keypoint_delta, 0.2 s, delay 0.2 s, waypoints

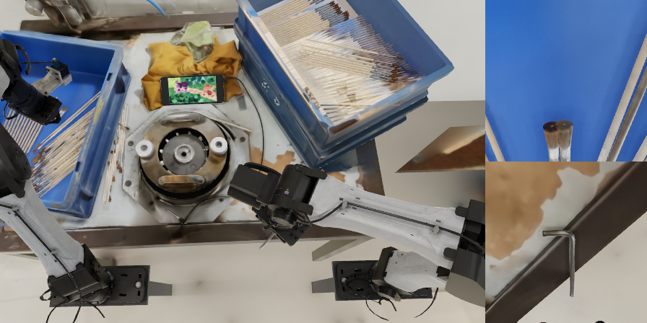R 75 780 142, -1 100 0, 71 1 -70, 31. L -465 847 415, 5 100 7, 90 -1 -45, 11. Camera 877, 0 94 34, 100 0 0

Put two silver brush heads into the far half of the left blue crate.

R501503500508502495501500501 L500495502502498513510498509
